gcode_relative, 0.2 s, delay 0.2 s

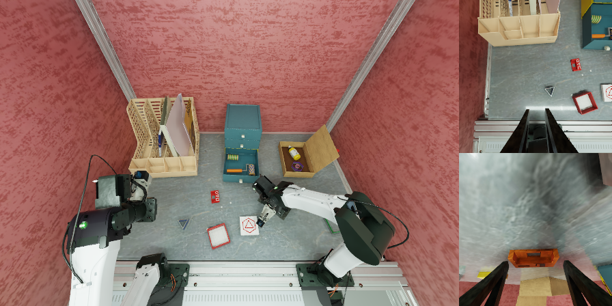R 265 -157 21, 27 -22 -94, 65 76 1, 81. L 177 321 234, 50 0 -86, 0 -100 0, 26. Camera -47 59 799, 63 -1 -78, 0 -100 1

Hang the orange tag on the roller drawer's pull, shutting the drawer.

T1 G91 G1 X-0.1 Y-0.4 Z0.0 A0.0 B0.0 C0.0 S82.4
T2 G91 G1 X0.0 Y0.0 Z0.0 A0.0 B0.0 C0.0 S26.2
